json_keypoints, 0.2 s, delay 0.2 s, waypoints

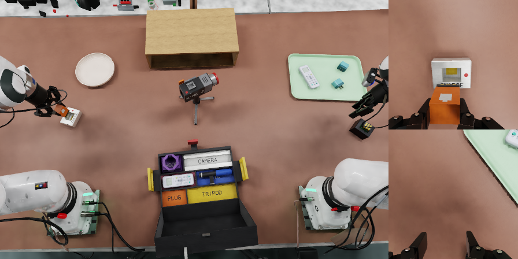R 323 -661 146, -14 24 -96, 77 -58 -26, 56. L 365 598 128, -3 -14 -99, 95 -33 2, 39. Camera -57 17 1048, 33 0 -94, -2 -100 0
{"right": {"points": [339.8, -690.1, 261.7, 293.3, -639.2, 156.4, 352.2, -683.7, 136.6]}, "left": {"points": [368.7, 614.7, 246.7, 392.8, 588.2, 128.4, 337.1, 607.5, 127.4]}}

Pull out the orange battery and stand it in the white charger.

{"right": {"points": [308.6, -734.8, 265.7, 268.7, -694.6, 153.4, 329.7, -737.3, 141.8]}, "left": {"points": [378.3, 620.1, 239.3, 382.9, 599.8, 120.6, 363.6, 606.4, 120.5]}}
